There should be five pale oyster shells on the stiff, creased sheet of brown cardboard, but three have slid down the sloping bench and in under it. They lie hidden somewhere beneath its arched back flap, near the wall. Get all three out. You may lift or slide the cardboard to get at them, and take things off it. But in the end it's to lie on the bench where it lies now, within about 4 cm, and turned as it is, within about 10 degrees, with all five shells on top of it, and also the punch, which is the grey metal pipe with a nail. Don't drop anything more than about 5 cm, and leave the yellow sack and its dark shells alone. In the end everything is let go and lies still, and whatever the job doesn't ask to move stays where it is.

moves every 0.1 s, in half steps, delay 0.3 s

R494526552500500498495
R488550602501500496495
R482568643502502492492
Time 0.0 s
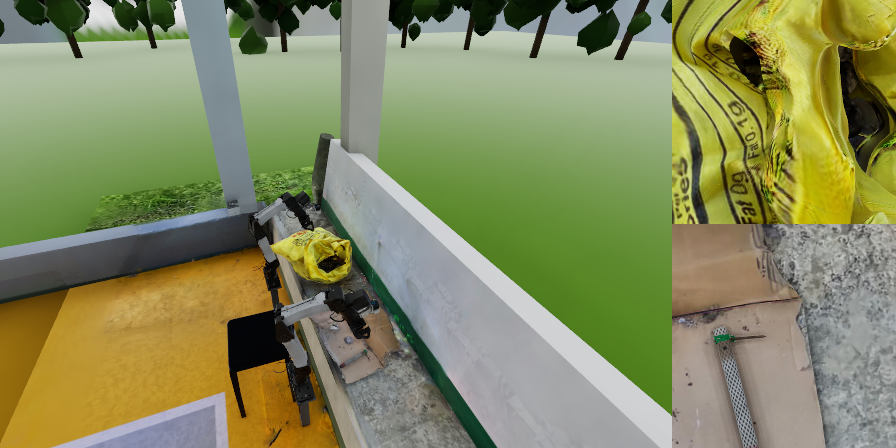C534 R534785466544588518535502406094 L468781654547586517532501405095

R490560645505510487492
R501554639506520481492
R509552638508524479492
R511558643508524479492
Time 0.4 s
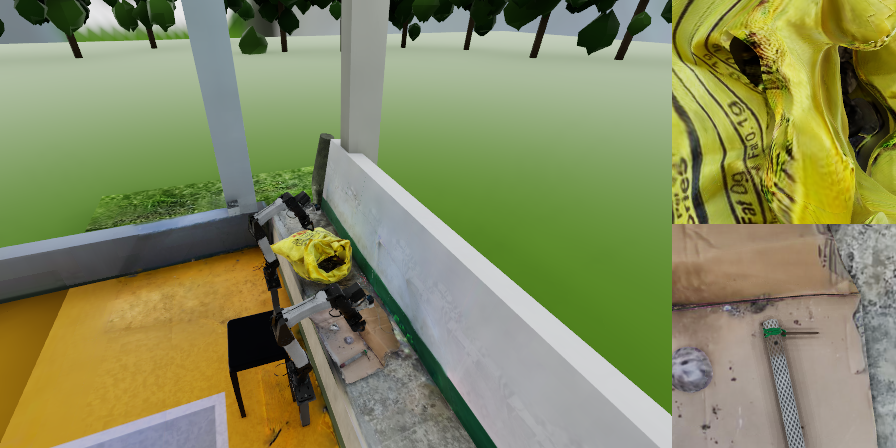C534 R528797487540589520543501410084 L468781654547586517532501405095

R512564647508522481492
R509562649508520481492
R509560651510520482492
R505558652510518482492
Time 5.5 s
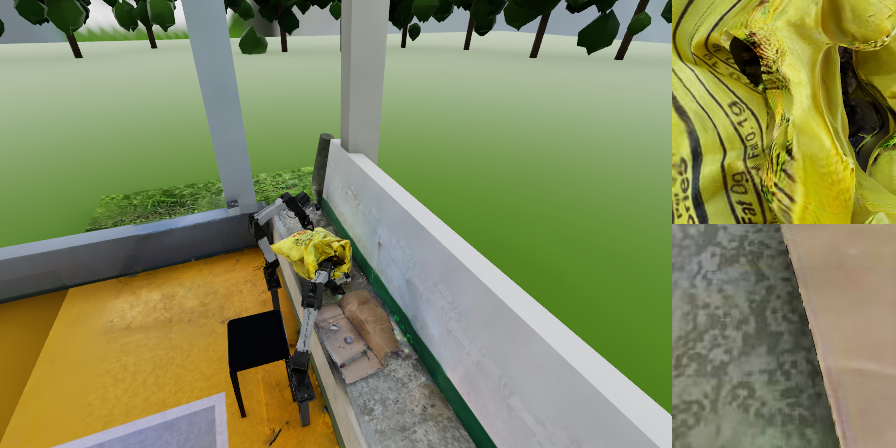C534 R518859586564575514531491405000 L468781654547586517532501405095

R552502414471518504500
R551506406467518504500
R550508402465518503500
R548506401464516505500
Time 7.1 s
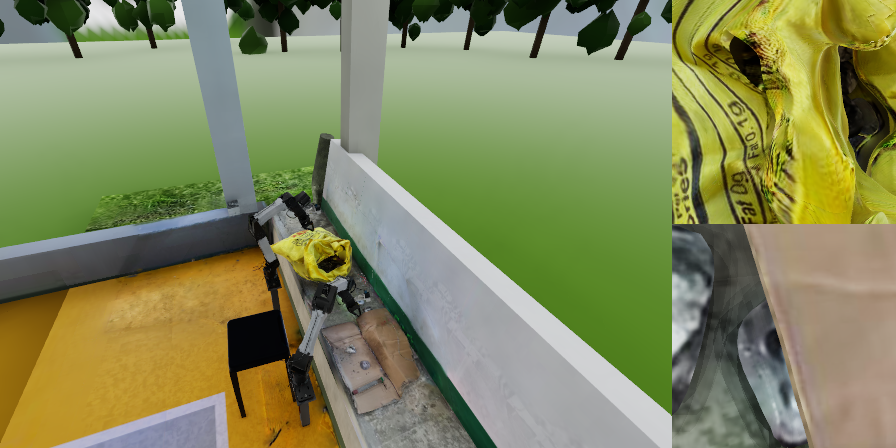C534 R541863543553580471512459410000 L468781654547586517532501405095

R539472426498504512500
R536474432500504512500
R534476429498504512500
R526478440500504510500
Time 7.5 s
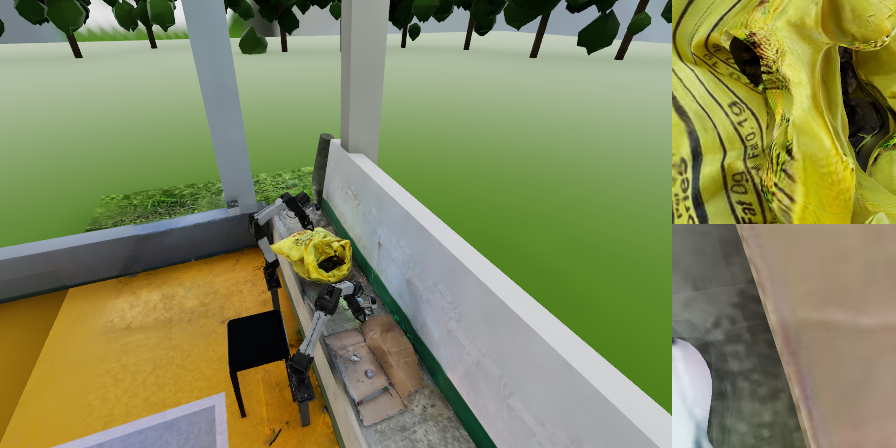C534 R547863533548581467512457411000 L468781654547586517532501405095

R520476449500502508500
R514476460
R513474466
R510476471
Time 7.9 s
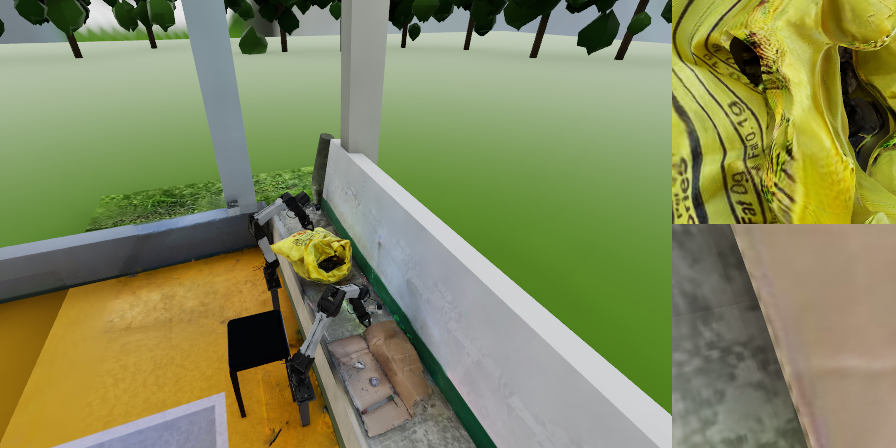C534 R551863525543583464511455411000 L468781654547586517532501405095

R509474477
R506474481
R505474483
R505474483
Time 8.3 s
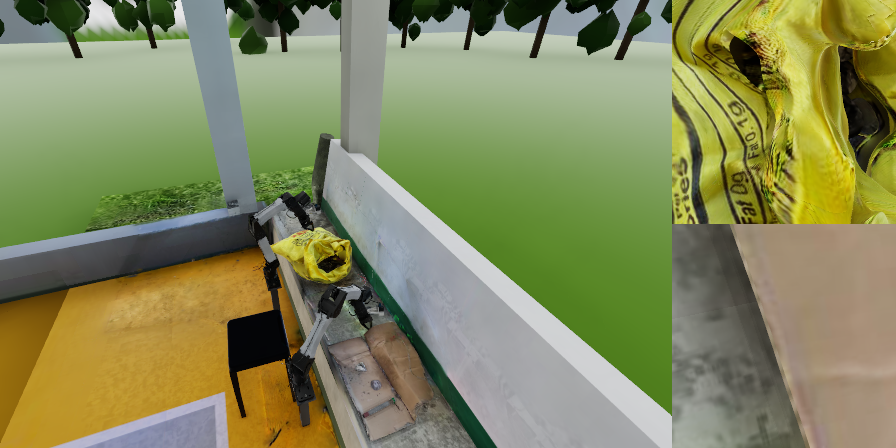C534 R552863522543583464512455411000 L468781654547586517532501405095

R505474483
R505474483
R505474483
R505476485
R501482494
R496492497
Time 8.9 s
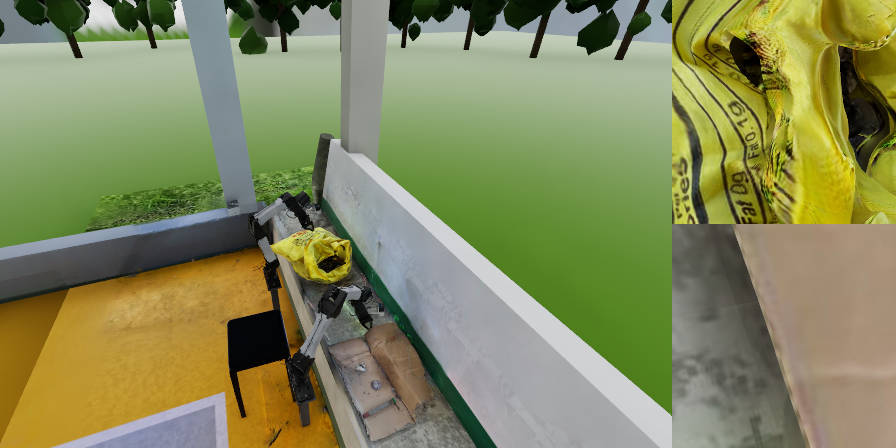C534 R553862521542583464512456411000 L468781654547586517532501405095

R494500499
R494502499
R496500499
R496500499
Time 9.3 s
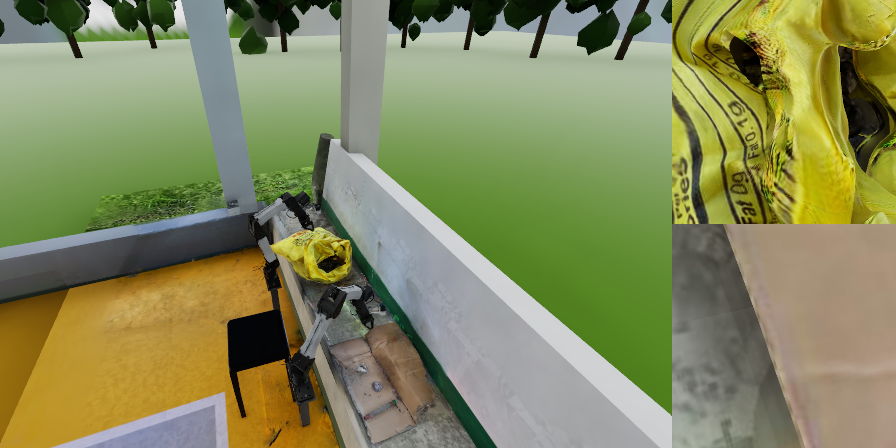C534 R553860520542584465512457411000 L468781654547586517532501405095

R496500499
R496500499
R496500499
R496500499
R496500499
R496500499
R496500499
R496500499
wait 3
R493496515510486502500
R486494528521470506500
R484480552533458509500
R489466577542452506500
R490444600546448507500
R485432607545446509500
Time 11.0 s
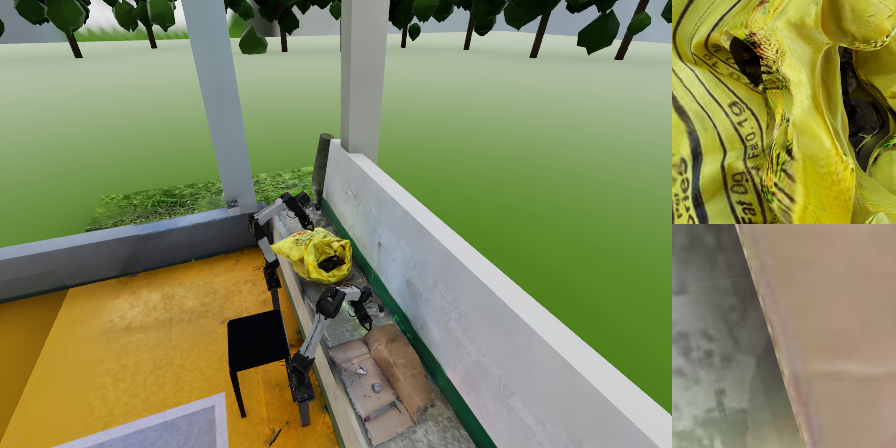C534 R550859519541587472522461411000 L468781654547586517532501405095

R474424619545446511500
R464422632545444511500
R460430639543448509540
R459438637539454508540
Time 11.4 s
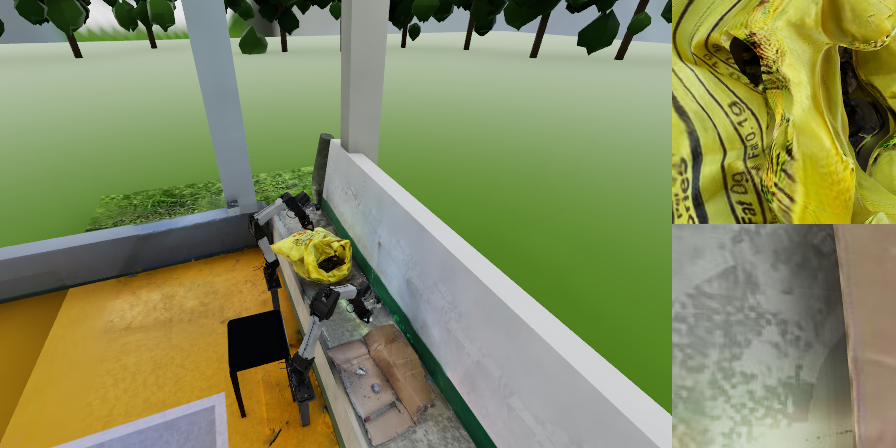C534 R547849529540592498543479412000 L468781654547586517532501405095

R470456612529466506540
R480470590522478504540
R490490561516486503533
R494508542509492504514
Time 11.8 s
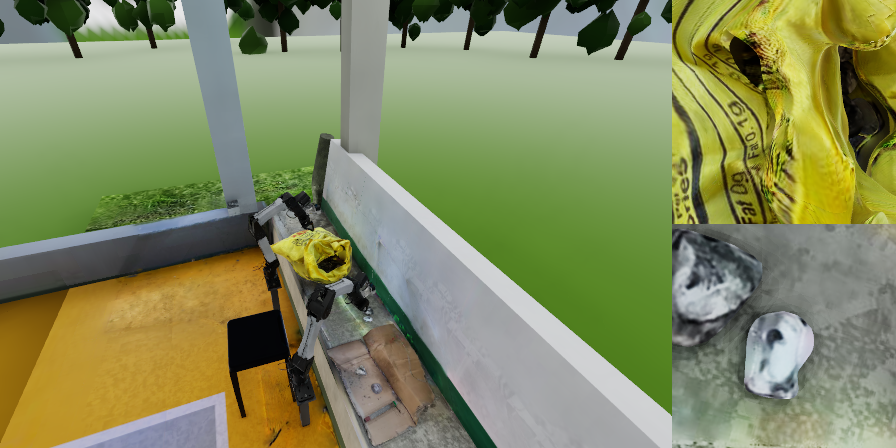C534 R542840546534592520562495421047 L468781654547586517532501405095

R496518532506494503500
R496518530506494503500
R498518530506494503500
R498518530506494503500
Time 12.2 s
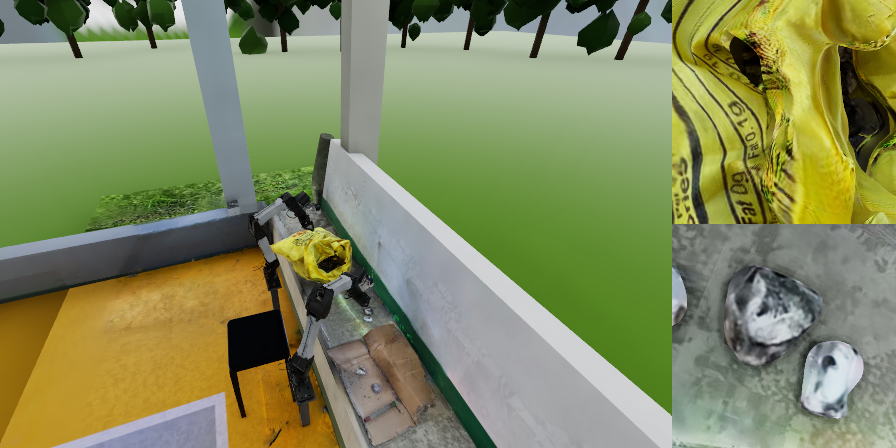C534 R541836549533591525564498423080 L468781654547586517532501405095

R498516530506494501500
R498516530504494501500
R498516530506494501500
R498516530506496501500
R500516531506496501500
R500516531506496501500
R498516530506496501500
R500516531506496501500
R498516530506496501500
R500516531506496501500
R500516531506496501500
R500516531506496501500
R500516531506496501500
R498516530506496501500
R500516529506496501500
R502512523
R504506519
